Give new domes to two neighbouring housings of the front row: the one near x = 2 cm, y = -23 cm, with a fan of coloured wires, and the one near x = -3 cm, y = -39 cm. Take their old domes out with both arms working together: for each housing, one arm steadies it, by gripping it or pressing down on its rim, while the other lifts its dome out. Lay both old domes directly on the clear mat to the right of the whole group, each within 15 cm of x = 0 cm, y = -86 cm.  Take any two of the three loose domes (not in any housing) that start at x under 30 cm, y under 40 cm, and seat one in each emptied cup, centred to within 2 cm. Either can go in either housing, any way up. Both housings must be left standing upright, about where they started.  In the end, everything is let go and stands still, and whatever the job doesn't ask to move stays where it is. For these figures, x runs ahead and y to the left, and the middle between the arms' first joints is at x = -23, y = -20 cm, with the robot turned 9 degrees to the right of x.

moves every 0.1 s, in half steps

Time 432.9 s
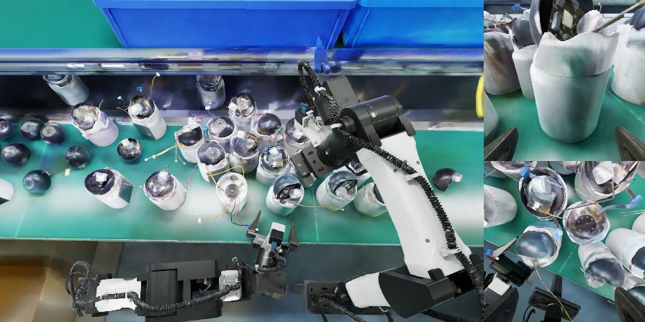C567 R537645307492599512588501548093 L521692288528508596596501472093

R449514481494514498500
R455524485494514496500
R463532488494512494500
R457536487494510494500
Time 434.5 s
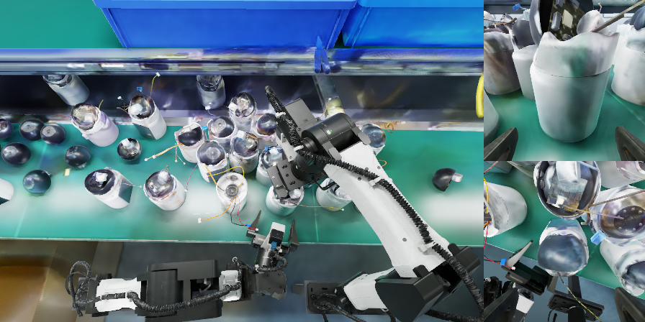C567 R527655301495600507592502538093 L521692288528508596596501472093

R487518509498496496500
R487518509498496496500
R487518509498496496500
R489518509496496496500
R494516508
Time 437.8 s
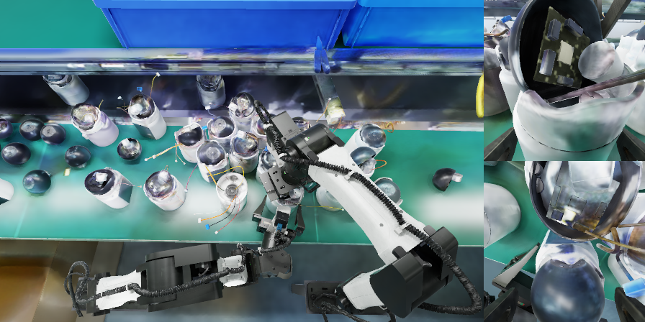C567 R524668303497600505591501541092 L525688298528507596596498472092

R507502490502502500495 L498528502499500508495
R507500488502502500492 L498520500500500504492
R507500488502502500492 L498506500500500502492
R507498486500502500492 L498502500500500500492
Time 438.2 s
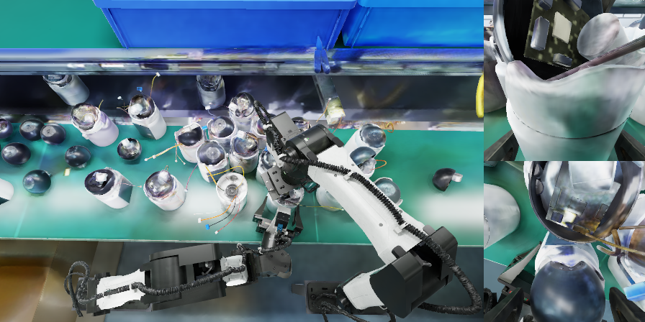C567 R524669303497600505591501541081 L525690298528508596596501472088

R507498488502502500492 L498502500500498500495
R505494490502502500492 L498502500500498500495
R504492492502502502492 L498502500500500500506
R502494496502502502492
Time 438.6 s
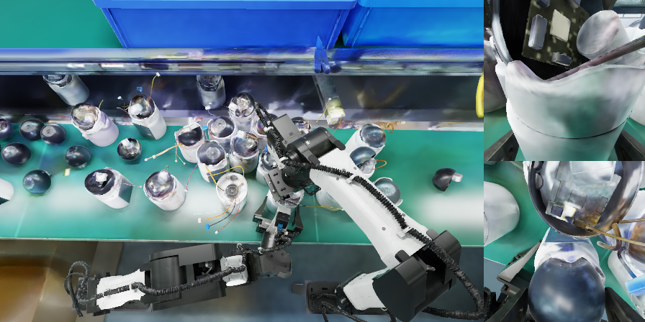C567 R525669302497600506591500541072 L525690298528508596596501472088

R502498498500502500492
R500500500500502500495
R500498500500500500495
R500500502500500500506
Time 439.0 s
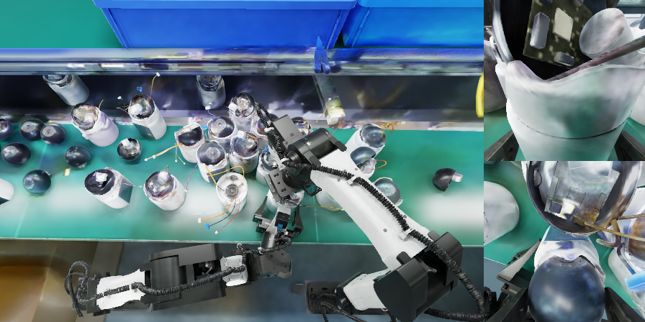C567 R525669302497600506592500540072 L525690298528508596596501472088

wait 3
R500492502
R500484502
R500472502
R500460502
R500448498
R502444494
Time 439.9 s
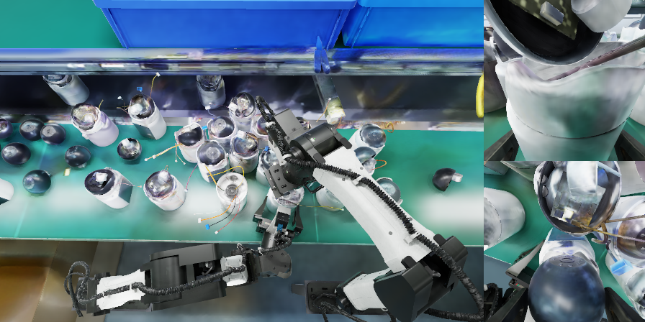C567 R524662303495599509592501540072 L525690298528508596596501472088

R510436493496502498500
R519430491494504498500
R542434495496510496500
R562442498498516496500
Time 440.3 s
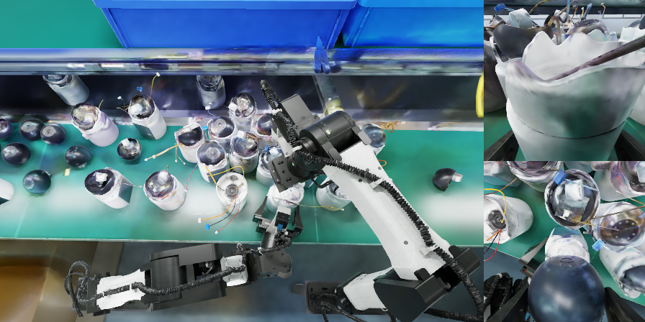C567 R525650304493599513592501538072 L525690298528508596596501472088

R560466500496516496500
R568468502500516496500
R572462505506516498500
R586458509510518501500 L498502500500500500514
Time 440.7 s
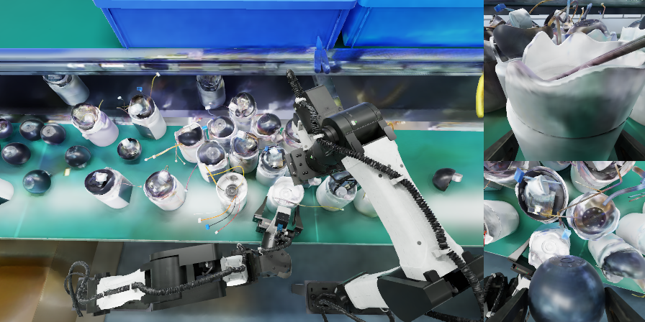C567 R535647305496599513596501528072 L525690298528508596596501472089

R593458512510520499500 L498502500500500500506
R593466514510518499500 L498500498500500500505
R591472514508516497500 L500494496
R589478514506514496500 L500492494
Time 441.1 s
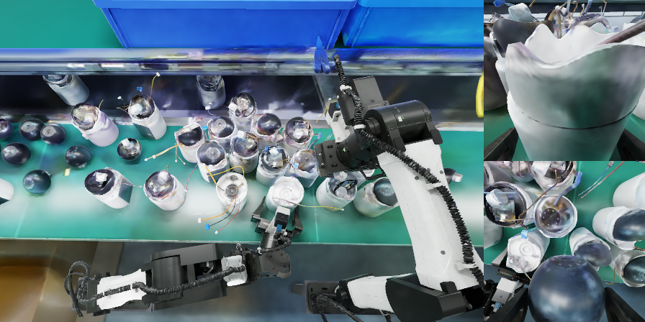C567 R548643308497598518599500515072 L524692298528508596596502472093

R589478514506514494500 L495490478
R589478514506514494500 L493490459
R587478512506514494500 L489490449
R590480510504514496500 L484470431
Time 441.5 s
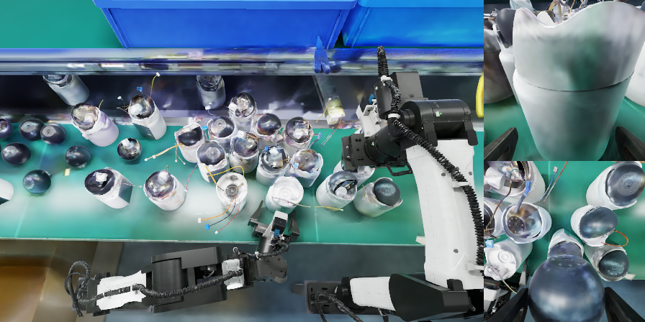C567 R564641310502598521600498502072 L522694295529509595596504471093

R590484510504514496500 L483448421501496492500
R562490508502508496500 L486448437500496494500
R550496507500504498500 L485420455499494492500
R546498509498504498500 L478398475497492492500
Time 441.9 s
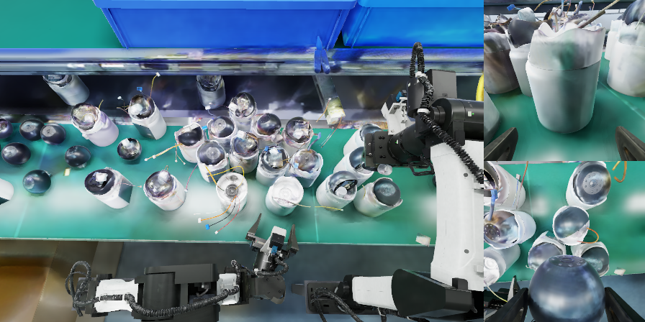C567 R575640311505597522600496494072 L520691285530510595595504470093

R555498512498506498500 L469382478496492496500
R545502511 L479402483496492496500
R545510511496506500500 L473416488496494500500
R547512511496506500500 L464428496494494506500
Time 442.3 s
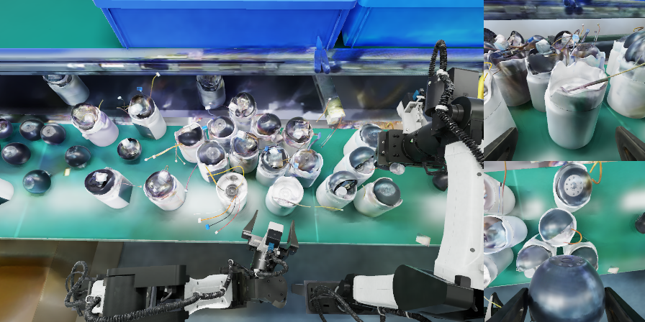C567 R581639311507597523599496489072 L517677285528511595596501472093

R559512514496510500500 L454414503494494506500
R545510515 L464420502494494502500
R553510517498506500500 L457428513494494502500
R563512516500508500500 L446442529490492505500
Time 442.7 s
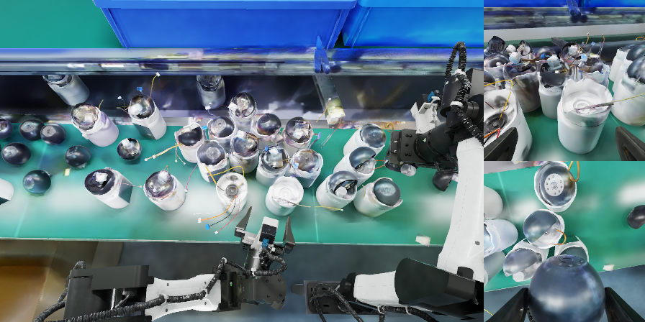C567 R589639310509597521598495482072 L513667286526514596597501474093

R561510518500508500500 L450450529492494505500
R571518519500510500500 L444446535488494501500
R577522521502512500500 L440454536486496499500
R589526518502516500500 L431458542482494501500
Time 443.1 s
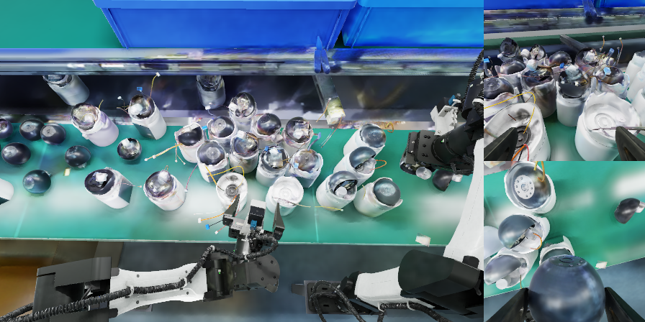C567 R599641309511598519596494473072 L505661293521519596598500478093

R591536516502518502500 L423460545482494501500
R587544516500516504500 L423464543480494499500
R583550513500516504500 L423470539480494499500
R576564507498516508500 L422476537478494501500
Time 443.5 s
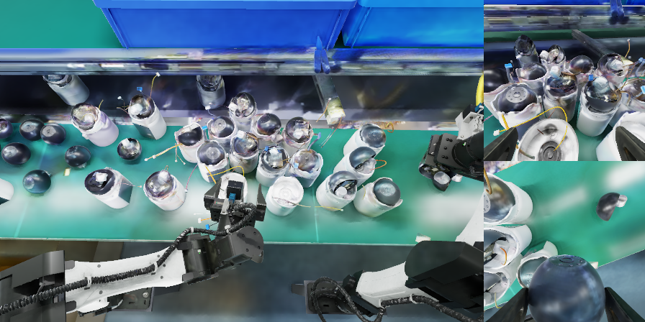C567 R612646308513598517592494461072 L493656302516527595599497484093

R568578500495516510500 L420480535476494500500
R562586496493516512500 L418480533476494500500
R556592496493514512500 L416480533476494498500
R552594495495516514500 L418480529478492497500
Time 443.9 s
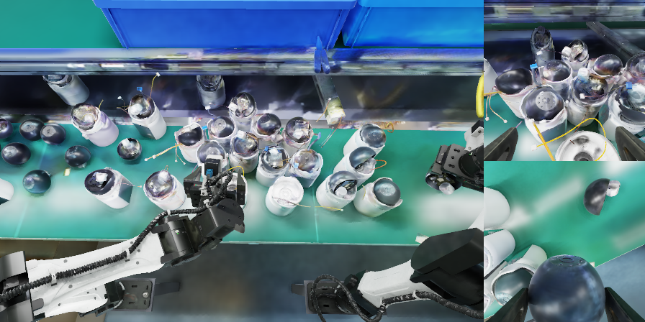C567 R621656305511599511588495452072 L480656310510538592600497491093

R547594493495516514500 L420478527478492497500
R540598495497516514500 L420476523478492495500
R534602496497514514500 L418472523478492495500
R530604498499514514500 L421464521481492491500
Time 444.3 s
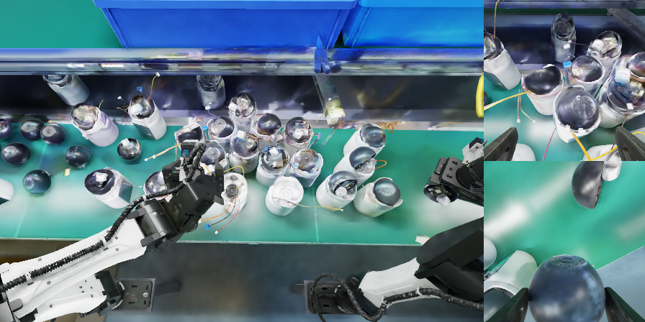C567 R626669301508600505584496446072 L466658317502549587600497499093

R524600502501512512500 L423460519483492489500
R518596505501510510500 L423458517483492489500
R511590509503508508500 L425458515483492491500
R509578513504506506500 L425456513485492491500
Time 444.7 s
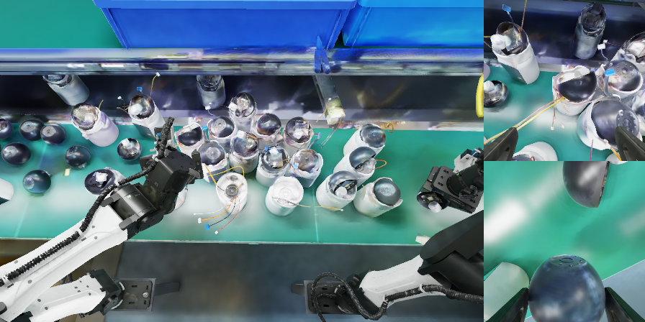C567 R628680300506600503582497443072 L452658322496558581599495509093

R509570513506504506500 L425458509484494493500
R507558510506504506500 L422460503484494493500
R505552508503504508500 L422458501486494495500
R504548506503504508500 L422458499486494495500
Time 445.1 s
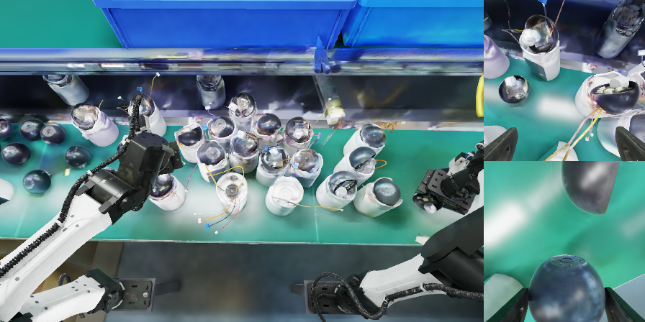C567 R628686301508600505582496443072 L438658325490567574598494519093

R502546504501504510500 L422458497488494495500
R500540502501504510500 L422460495488494495500
R500536502501504510500 L422462493488494495500
R498532500501502510522 L422462491490496495500
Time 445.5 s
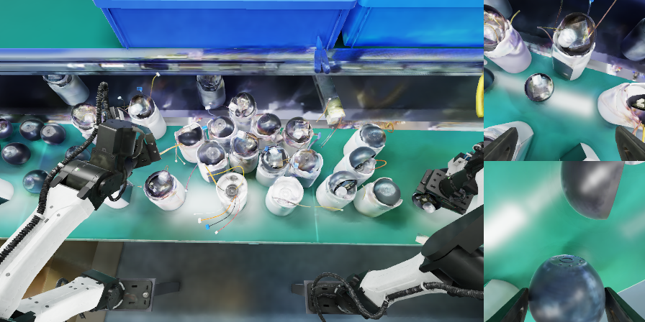C567 R629687302508600505582496442076 L423658327485574566596494528093

R496530500499502512522 L425464489490496495500
R496528498499502512513 L425468487490496495500
R496528498499502512500 L427468487490496495500
R496508498499502510500 L429472485490496497500
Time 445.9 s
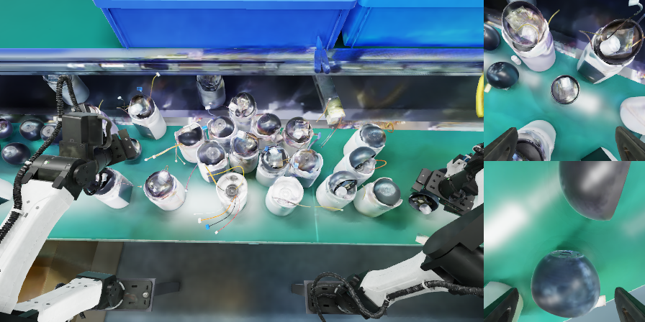C567 R629689301506600505581498442093 L408658326481578560593494537093

R496484500500502506500 L429478485488496497500
R498446504 L433486484488496497500
R500416504 L433488484488496497500
R498422502 L459484485492500498500
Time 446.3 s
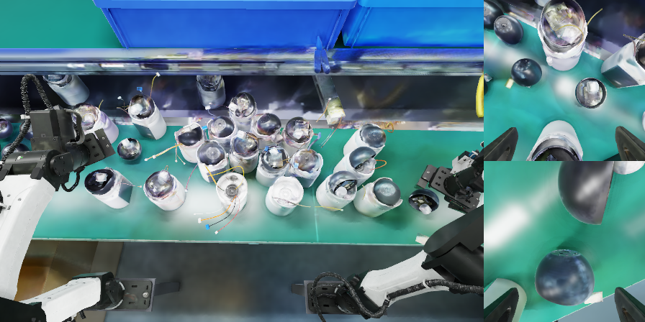C567 R631684303506600506581499441093 L394660324478582552589495545093

R487420491 L459482485494500498500
R475414480498500506500 L453482485494500498500
R479418483 L459480487
R477414481 L453484487494498500500
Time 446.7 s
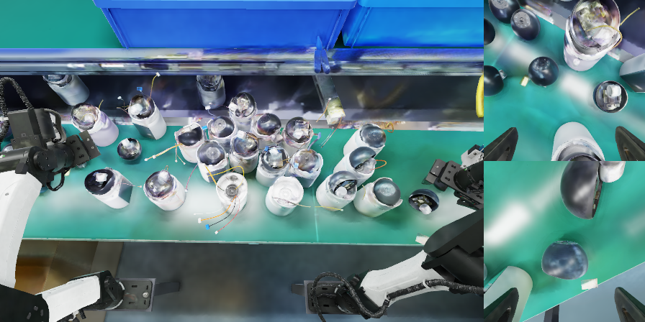C567 R630676303504600505581500441093 L386661322477585547587496549093

R474414474 L449486485494498498500
R475426476 L433488480494494498500
R481438483 L427492477494492498500
R485454487 L431494478494494498500
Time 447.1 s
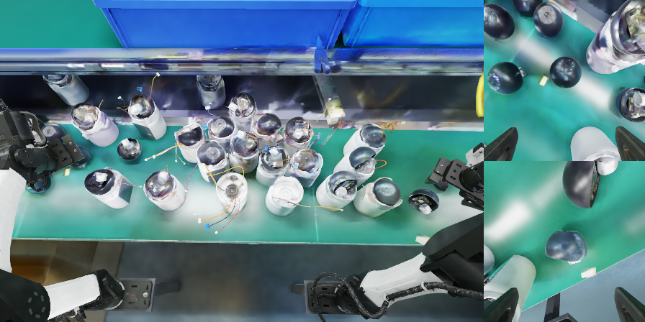C567 R628671301503600504581500441093 L373665319475588541583497556094

R489462489 L433494480494496498500
R492462494 L433496480496496498500
R492462494 L435498480496496498500
R494466496 L435500482496496500500
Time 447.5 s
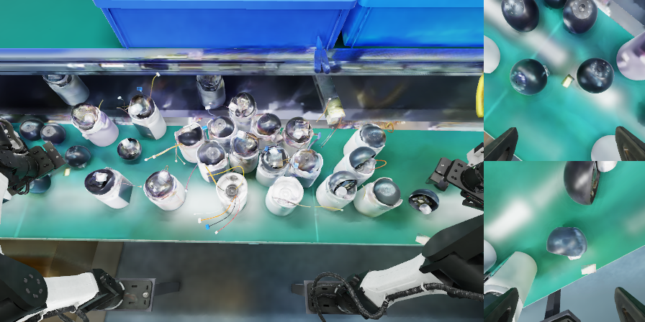C567 R627668300503600505581500441093 L361670313474590534578499563094

R494476496 L433502486498496500500
R498490498 L433504490500496500500
L432506494504496502500
R502504500 L452492505508500504500
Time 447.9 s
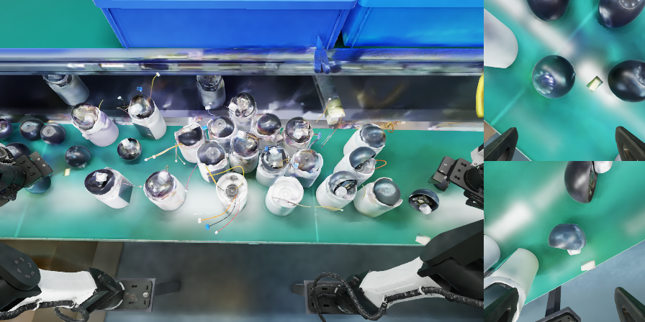C567 R627665300504600506581500441093 L350676308475593527573500568094

R502504502 L459492513510502507500
R502504502 L465496516508502506500
R502504502 L463504514508500504500
R502504502 L471500512506502502500
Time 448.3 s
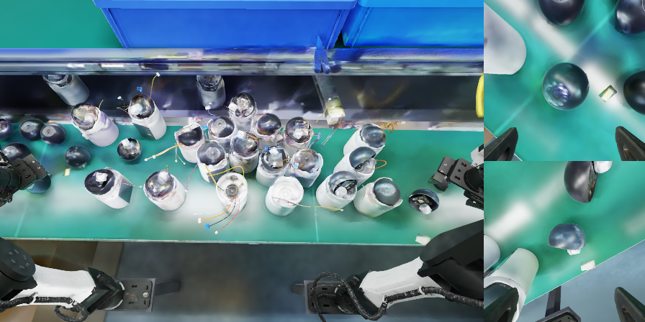C567 R627665300504600506581500441093 L345680308474593526572500570094

R502504502 L481498515508504504500
R502504502 L489498519508504504500
R502504502 L493500520508504504500
R502504502 L495506514506504502500
